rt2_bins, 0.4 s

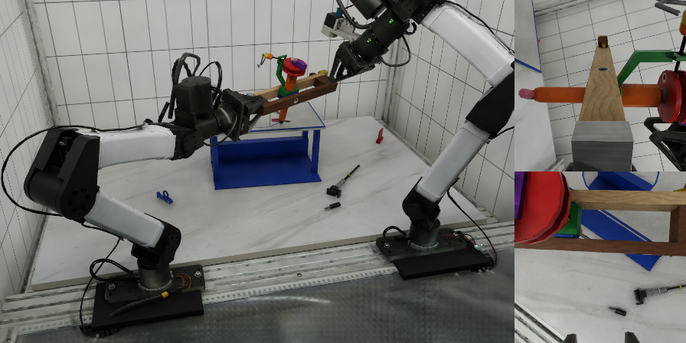R 192 -140 361, 50 41 -76, 56 -83 -7, 28. L 204 38 303, 52 -85 0, -21 -12 97, 24. Camera -759 259 685, 85 -19 -49, -22 -98 0

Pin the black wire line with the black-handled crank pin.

0 124 123 121 130 134 118 176 128 128 128 128 128 128 255
